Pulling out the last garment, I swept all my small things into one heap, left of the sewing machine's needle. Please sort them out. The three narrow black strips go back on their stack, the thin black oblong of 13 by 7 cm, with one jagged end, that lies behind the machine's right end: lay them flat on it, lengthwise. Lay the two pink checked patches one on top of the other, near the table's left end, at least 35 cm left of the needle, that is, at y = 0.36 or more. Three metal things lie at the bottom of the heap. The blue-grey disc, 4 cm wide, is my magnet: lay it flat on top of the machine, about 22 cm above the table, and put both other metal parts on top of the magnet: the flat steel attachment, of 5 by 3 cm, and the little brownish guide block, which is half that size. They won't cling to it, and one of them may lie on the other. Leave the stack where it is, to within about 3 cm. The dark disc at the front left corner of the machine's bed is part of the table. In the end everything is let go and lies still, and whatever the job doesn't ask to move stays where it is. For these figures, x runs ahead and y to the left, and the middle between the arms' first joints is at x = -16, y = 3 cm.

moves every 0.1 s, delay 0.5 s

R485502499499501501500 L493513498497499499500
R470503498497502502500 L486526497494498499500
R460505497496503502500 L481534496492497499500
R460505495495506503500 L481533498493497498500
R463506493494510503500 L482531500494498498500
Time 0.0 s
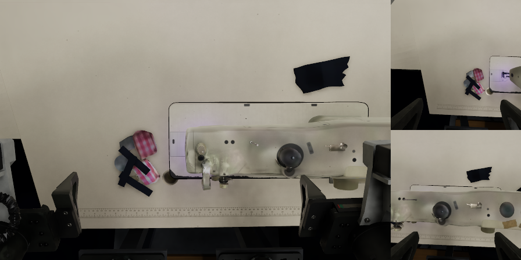C594 R552607227499587549600499502094 L449608228499588548600500501094

R465507492493512503500 L483531501494498498500
R465507493493512502500 L484532501494498498490
R466505493494513502500 L484531501494498498490
R467502494495513502500 L484529501494498498494
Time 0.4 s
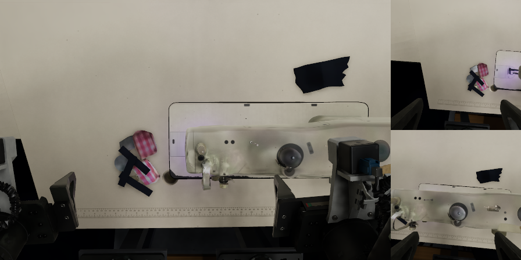C594 R541607228496588547600501507094 L444617226499592540600499506094

R467500494496513502495 L484528501494497498491
R466500494496513502495 L484529500494497498491
R467501494496512502500 L484528498494497499495
R467503494496512501486 L484527498494497499492
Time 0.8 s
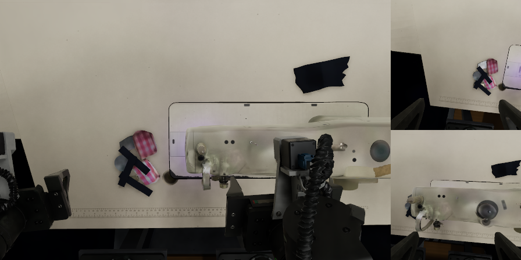C594 R526610227494591541600505504094 L439628225498595532599498511087

R468505494496512501486 L484526498494498500492
R468505494496512501493 L484525497494498500495
R469509495495512500487 L485525496493498500500
R469512495495512500487 L485524496493497500500
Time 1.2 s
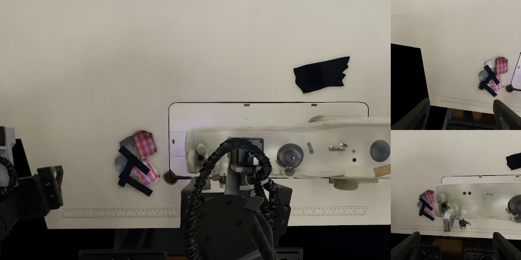C594 R512612226494593537600508498090 L434637224500597524599496516077

R471515495495511500493 L485523496493497500500
R474521494495510499486 L486523495493497501500
R475524495496510500487 L486522494493497501500
R475526497496510500493 L488521494494498501500
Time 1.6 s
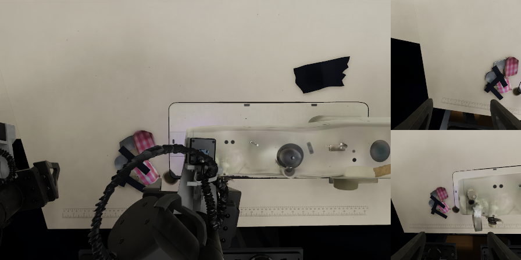C594 R498615224493594533599510491074 L430645224501598519598495519069

R476533497495509500486 L488520494494498500500
R477539498493509499486 L488519494494498500500
R478541496493508500493 L489518494494498500500
R478541495493508500495 L490517493494498500500
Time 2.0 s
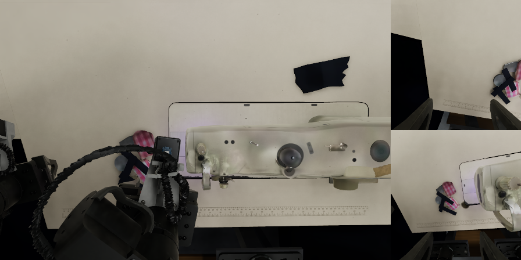C594 R488621222495596527598509485058 L427651224501599514597495522069

R478542494492507501495 L491516492494498500500
R479542494492507501500 L492515492494498500500
R480544494492507500500 L493514492494499500500
R481545493491507500500 L494514492494500500500
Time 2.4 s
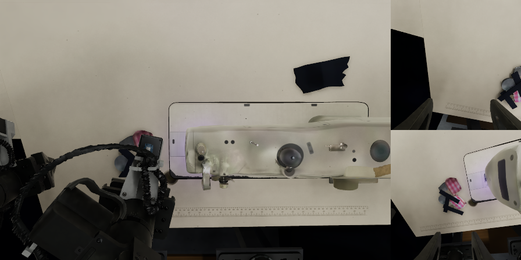C594 R480631221497597522597508477038 L423657223501600510597496526069

R482544492492507500500 L494513492494500500500
R484546491491507500500 L494512492494500500500
R485545491492507500500 L495510492494500500500
R486543491492507499500 L496509492495500500500
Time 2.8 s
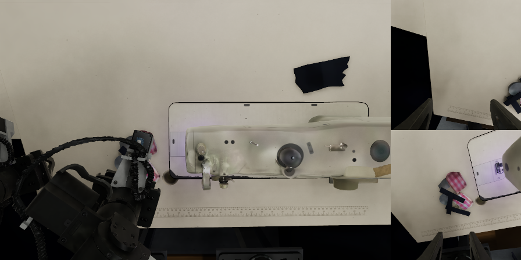C594 R474644220498599516595506470033 L421661223501600507596497528069

R490532492493505499500 L497507492495500500500
R493528493494504499500 L497506492496500500500
R496525492495503499500 L498506492496500499500
R498525492495503498500 L499506492496501499500
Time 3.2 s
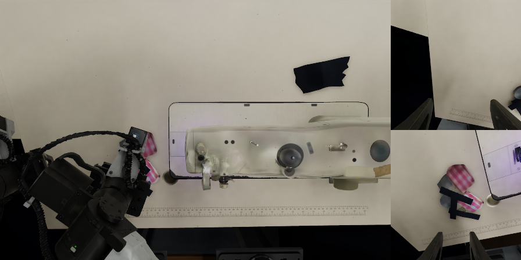C594 R469657220498600510593505465033 L419664223500600505596498528069

R499524491495503497500 L499506492495501499500
R499521491495502497500 L500506492495501499500
R500519491495502497500 L500505492496500499500
R501517491495501497500 L500502493497500499500
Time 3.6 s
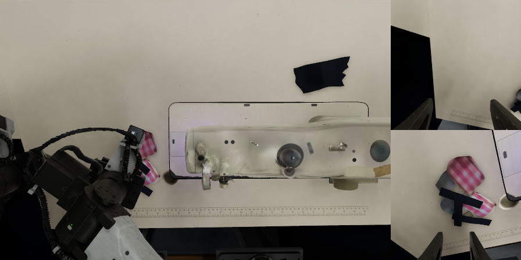C594 R465666219498600505592504460033 L419665223500600504596499529069

R502517491495501497500 L501500495
R503517490495501497500 L502500496
R503517490495502497500 L502500497
R503514490495501496500 L502500497
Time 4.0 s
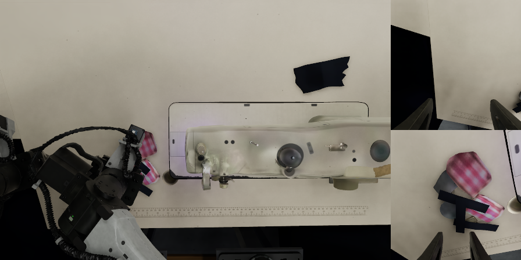C594 R464671219498600504591504459033 L418666223500600503596499528069

R504511491496501496500 L502500498
R504509491496501497500
R504507491496501497500
R505507491496501497500
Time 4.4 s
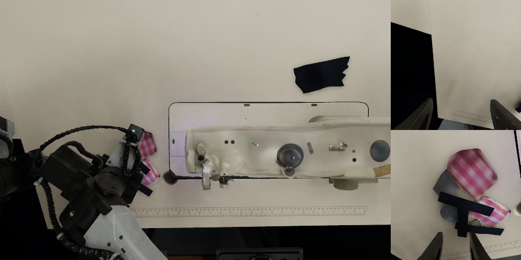C594 R463674219497600503591504458033 L418666222500600502596500528069

R505507491496501496500
R505507491496500496500
R505506492497500496500
R506502494497500497500
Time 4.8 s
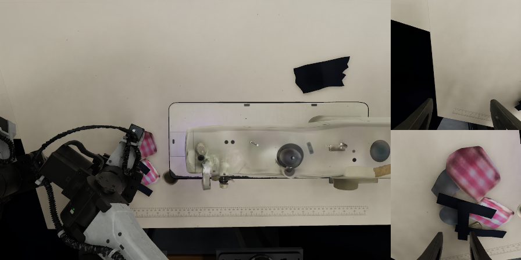C594 R462676219497600503590504458033 L418666221500600501596499528069

R506500496
R505499497
R503499499
R502499500
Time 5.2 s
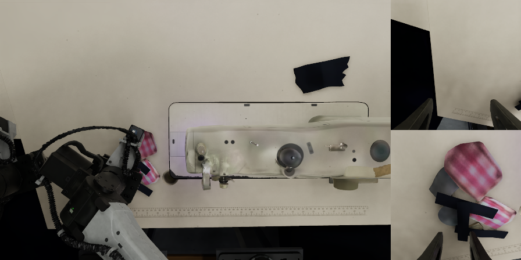C594 R462677218498600501590502457033 L418667221501600500596499528069

hold
hold
hold
hold
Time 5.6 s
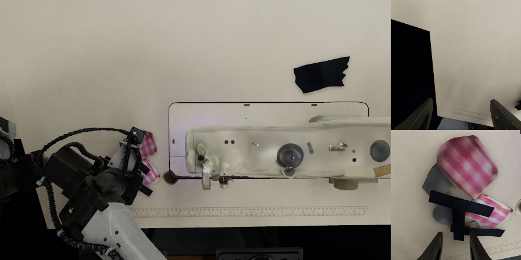C594 R463678217500600499590500457033 L418667221501600500596499528069

hold
R500503502
R501507503
R501511503
R500513503
R498512505
R496511506
R496510507502500503500
R496510506502500503500
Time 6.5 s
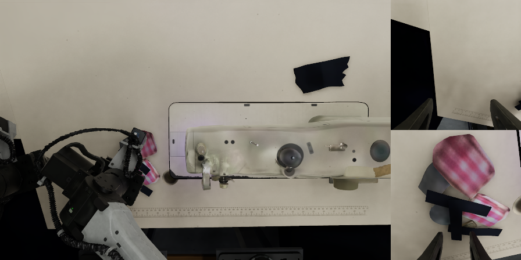C594 R464678216501600498590499457033 L418667221501600500596499528069

R496510506502500503500
R495508507502500502500
R495507507
R495506507502500502500
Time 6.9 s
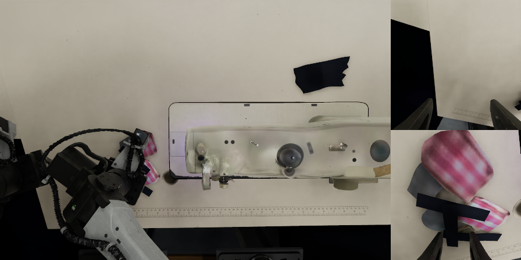C594 R465681215503600497590496457033 L418667221501600500596499528069

R495504507502500503500
R495504507502500503495
R495504507502500503495
R495504507502500503494
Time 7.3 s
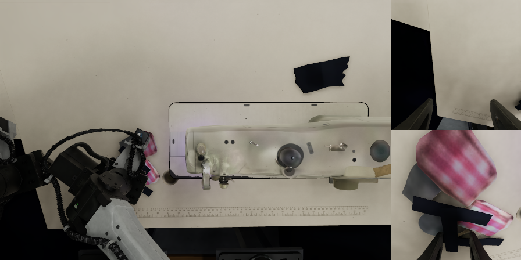C594 R465683215503600497590496457033 L418667221501600500596499528069

R496504507502500502494
R497504506502500502494
R498503504501500501494
R500503503501500500494
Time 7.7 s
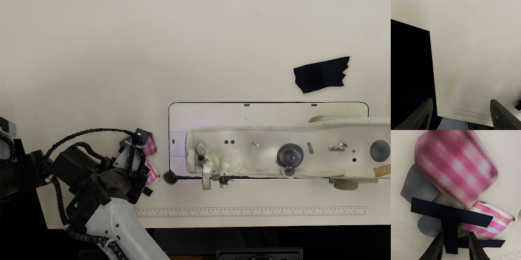C594 R465683215503600497590496457030 L418667221501600500596499528069

R501503502501500500494
R502503501500500499494
R502503501500500499494
R503503501500500499495
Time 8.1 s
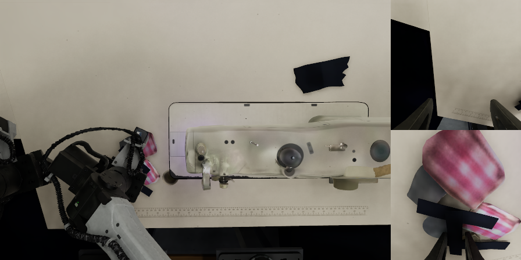C594 R464683216500600498590499457022 L418667221501600500596499528069

R503503501500500499495
R503503500500500499507
R502502500
R503503500
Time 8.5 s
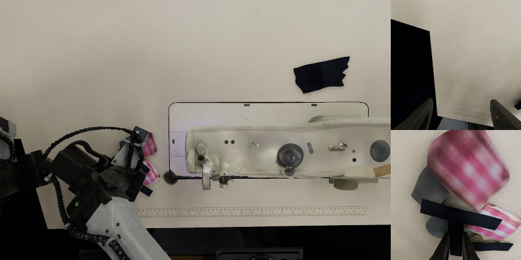C594 R463683217499600499590500457016 L418667221501600500596499528069

R503502500
R502496500
R503490500
R504477509501496499500 L504500501
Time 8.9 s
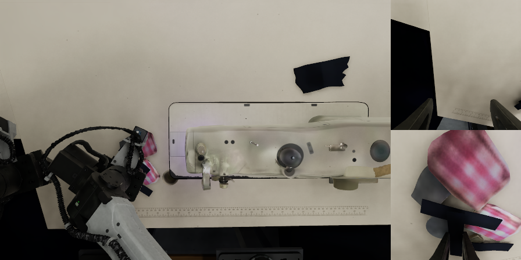C594 R463683217499600498590500457016 L418667221501600500596499528069

R506465517502492499500 L508500502
R506458521502490499500 L510501502
R506456527504485499500 L514501503
R509459528504480497500 L516501502
R511465525503480496500 L515502501
R515468528503479496500 L516502499
R517469529504478496500 L516502499500498501500
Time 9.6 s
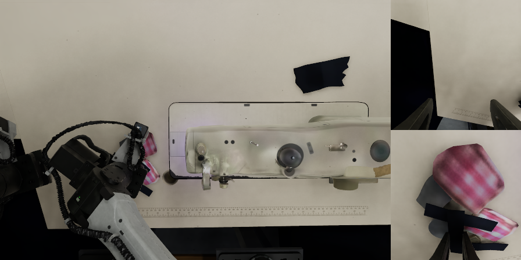C594 R464681220499600499591500459016 L418667221501600500596499528069

R515470527504479496500 L515501499
R515470529504478496500 L515500500
R516470530504477496500 L514499500502499502500
R516472527504478497500 L513499500502499503500
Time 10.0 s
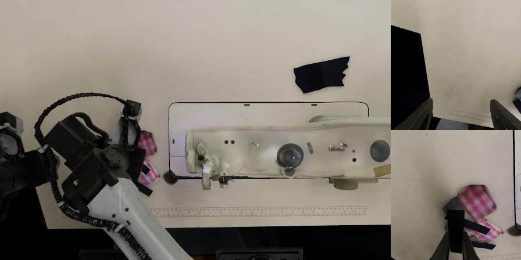C594 R465673230498600503595503470016 L421667223501600500596499527069

R520473527504478496500 L513498501503499503500
R522473528505477496500 L513497502503498503500
R519474525505478497500 L511496502503498503500
R523475525505478497500 L511496502503498503500
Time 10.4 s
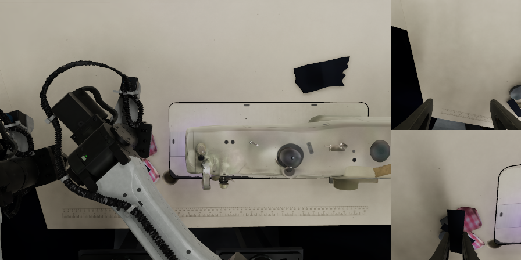C594 R470668242499600506599502490016 L426668223502600498596499527069

R526475525505477496500 L512497501503498503500
R524476523505479497500 L511497501503499503500
R528477521505478497500 L512497501504499504500
R531479519504477497500 L512497502504499504500
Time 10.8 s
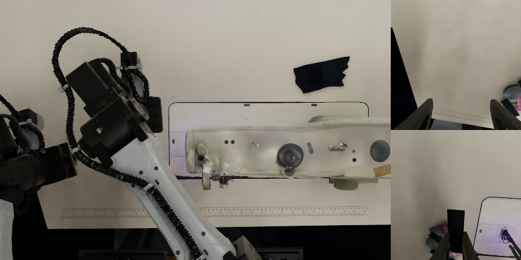C594 R476664252499600509600500508016 L430669224502600497596499527069

R528479517504478497500 L511497501504498503500
R530479516505477497500 L511497502503498503500
R531479514505476498500 L511498501503498503500
R528479512506478498500 L511498501503499503500
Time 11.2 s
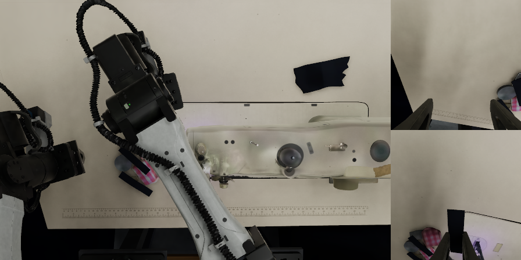C594 R485662261500599512597497526016 L434670225502600496596499527069

R532480509505477499500 L511499501503499503495
R532477509506476499500 L511499501503498503495
R528471510508477501500 L510499501504498503500
R529468510510477501500 L511499501503498503500
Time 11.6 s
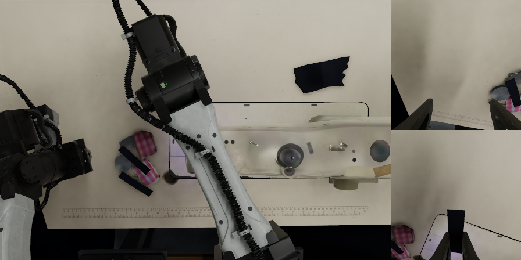C594 R497662267501599512590494543016 L438670226501600496596500527069

R529466509510476502500 L512498501503498503500
R525465508510477502500 L511497502504499503500
R527467509510477502500 L511498502504499503500
R528470508509476502500 L511499501503498503500
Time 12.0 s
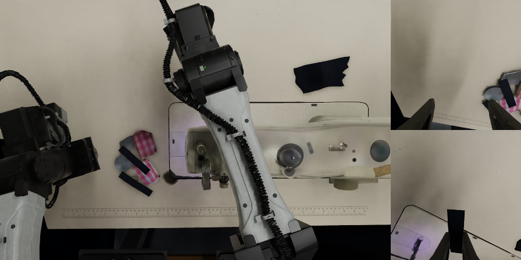C594 R509666269504600508582492557016 L441671226501600496596500527065

R524470507508477502500 L510498501503498503500
R526470507508476502500 L511498501503498502500
R527471507508475501500 L511499501503498502500
R524472506508477501500 L510499501503498502500
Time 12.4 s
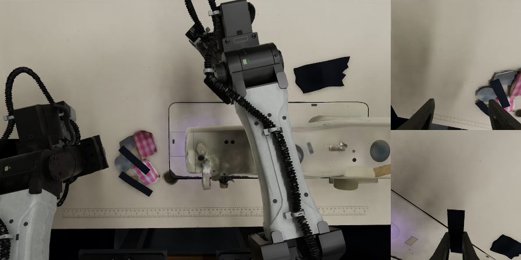C594 R524667271504600509568491573016 L445671227500600496596501527065

R526473506507477501500 L511499501503499502500
R528475506506476501500 L512499501503499502500
R524475507506477501500 L511499501503499503500
R527478509506476501500 L512500501502498503500
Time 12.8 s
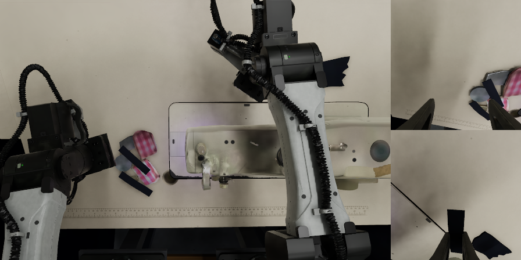C594 R535667272504600509556491582016 L449671228500600496596501527065

R528480512506475500500 L511500501502498502500
R524484511504477500500 L510500501502498502500
R526491508502477500500 L510500502502498502500
R526494506500476500500 L511500503502498502500
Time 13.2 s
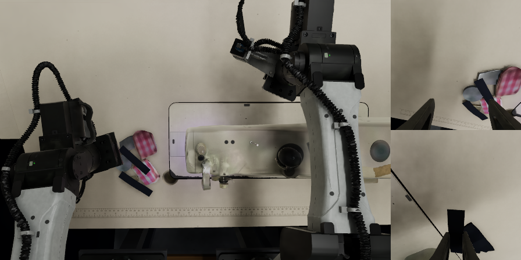C594 R548668272503600509539491591016 L452671229499600497596501527065

R522493504500477501500 L510500503502499502500
R523497504500477501500 L511501504502499502500
R522501503499476500500 L512501505502498502500
R515500503500479501500 L511501505502498502500
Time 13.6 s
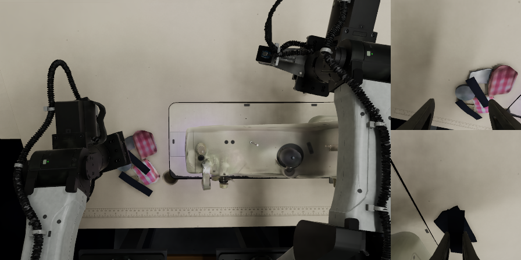C594 R562667274503599512519487597016 L456671229499600497596502527065

R507504503500483501500 L512502506502498502500
R501505503501487502500 L513501508502498502500
R496505506503491502500 L515501509503499502500
R494507506503494502500 L516501510503499502500
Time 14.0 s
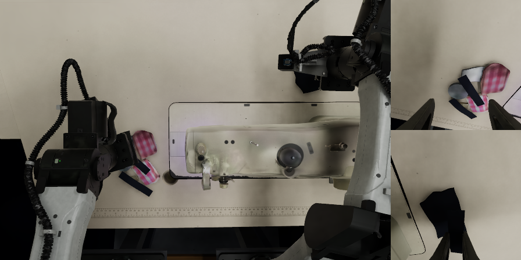C594 R574672276504599511501489599016 L460671229499600497596502527065

R493506505503496502500 L516502509503498502500
R493503506503497502500 L516503510503498502500
R493497507504498502500 L511502509503498502500
R493495507503498502500 L509503509503498502500
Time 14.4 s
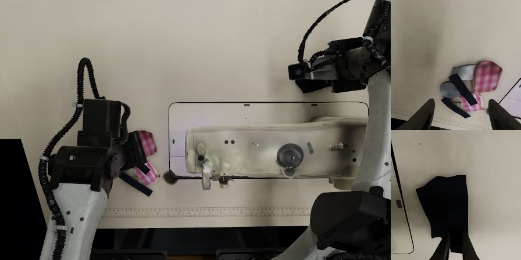C594 R580677275503600508486493599016 L464672229498600496596503527065

R493494506503499503500 L508504509503498502500
R493494505503499503500 L508505509503498502500
R493493505503499503500 L506503508503499502500
R492493505502499503500 L505503508504499502500
